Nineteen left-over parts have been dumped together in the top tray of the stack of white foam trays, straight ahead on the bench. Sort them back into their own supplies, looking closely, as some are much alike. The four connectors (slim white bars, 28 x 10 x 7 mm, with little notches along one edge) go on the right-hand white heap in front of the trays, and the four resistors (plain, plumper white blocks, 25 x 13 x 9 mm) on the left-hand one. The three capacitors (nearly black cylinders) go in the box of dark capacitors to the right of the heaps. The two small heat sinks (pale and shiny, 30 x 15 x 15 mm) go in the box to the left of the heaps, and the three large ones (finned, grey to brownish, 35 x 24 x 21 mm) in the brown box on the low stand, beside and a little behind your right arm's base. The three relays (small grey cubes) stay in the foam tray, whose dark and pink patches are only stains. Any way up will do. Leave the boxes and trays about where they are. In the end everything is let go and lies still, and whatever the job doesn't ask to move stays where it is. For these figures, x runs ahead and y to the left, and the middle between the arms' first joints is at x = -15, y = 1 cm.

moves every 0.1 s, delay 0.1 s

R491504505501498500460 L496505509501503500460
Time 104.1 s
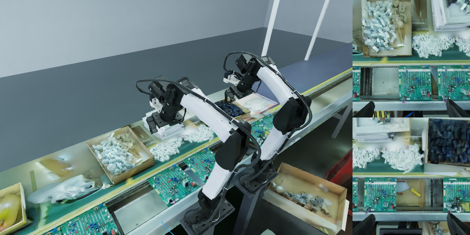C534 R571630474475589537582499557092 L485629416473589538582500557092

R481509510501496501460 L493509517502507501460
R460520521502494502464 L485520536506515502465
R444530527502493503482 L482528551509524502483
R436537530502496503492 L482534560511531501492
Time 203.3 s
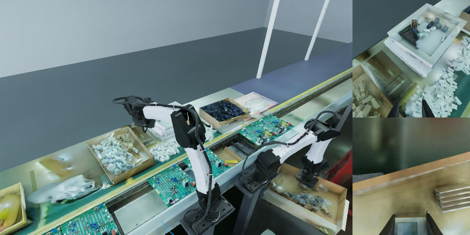C534 R696763449527594520561499421036 L464660469511567574599500485027

R498501500
R498501500
R498501500
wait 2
R499500500500500500514
R499501500500500500512
R499501500500500500507
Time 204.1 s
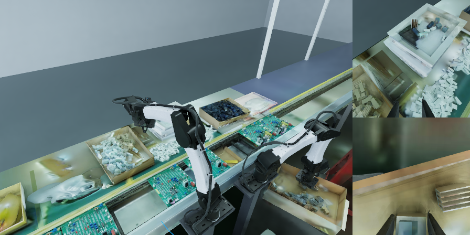C534 R695763449527594520561500421047 L464660469511567574599500485027

hold
hold
hold
R499489500 L504502508500502500517
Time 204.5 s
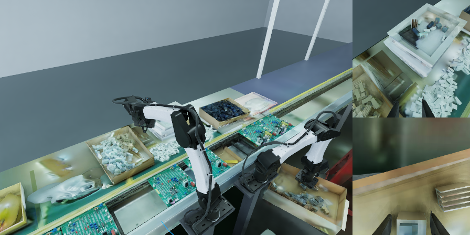C534 R695763449527594520561500421047 L464660469511567574599500485027

R499477500 L507503517500504500517
R500460500 L515506538499499500508
R508441503501500497500 L520508553498493500500
R516431506502500494500 L523510562496484499500
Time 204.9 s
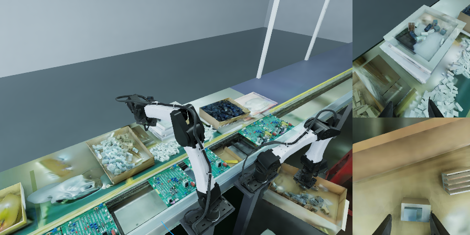C534 R691758447522596518561501421047 L470661480512566574598502482044

R515432506502500494500 L520511562495476498500
R509437505501499496500 L514513560494471498500
R504440504501499497500 L510513559494468498500
R503439508502497496500 L505516554495470499500
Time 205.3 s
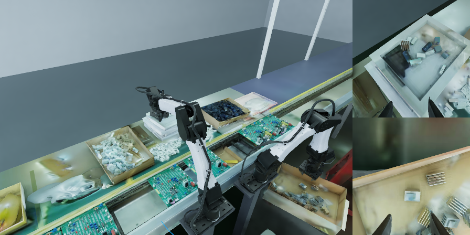C534 R693739448523595519561501421047 L481665502500570572600501499044

R502437511503495495500 L503518549496474500500
R498435518503492494500 L498523534497481500500
R493434525504488494500 L494525524499487501500
R487431534505484494500 L491520512499492501500
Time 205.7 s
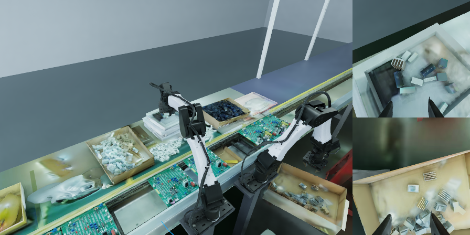C534 R692722450524595520564500423047 L486673516490573568599500514044

R484429539507481494500 L490513507500494502500
R485425544508479493500 L492504505501496502500
R487421548510478492500 L494499504502497502500
R489417551511477491500 L495500503501497501500
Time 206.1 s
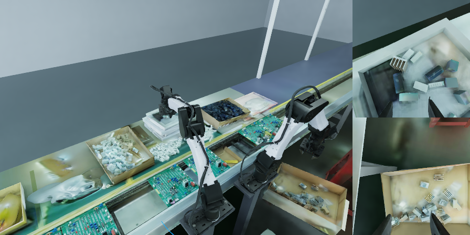C534 R684704460520594527576502435047 L485676518488573568599500517044

R487416551512476492500 L495501502500497501500
R482417551512475492500 L495502501500497501500
R477417551513474492500 L495502501
R462425551513471493500 L496502501
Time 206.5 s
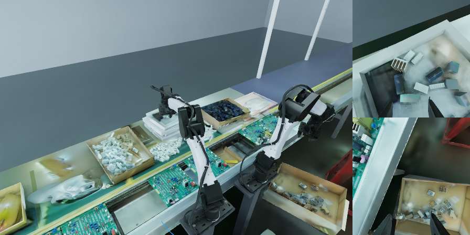C534 R678683474515592537588505454047 L484676518487572568598500518044

R451433550514469493500 L497501501
R436451547514466494500 L499501501
R429464544514465496500 L499499501
R422475539513463498500 L500497501
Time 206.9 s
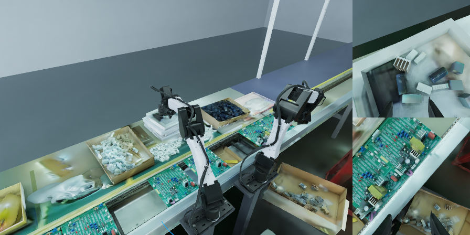C534 R662670489505587549599504484047 L483677518486572567598501520044

R418485534512463500500 L501498501
R417488533512463501500
R418485533513463501500
R417481532513463501500
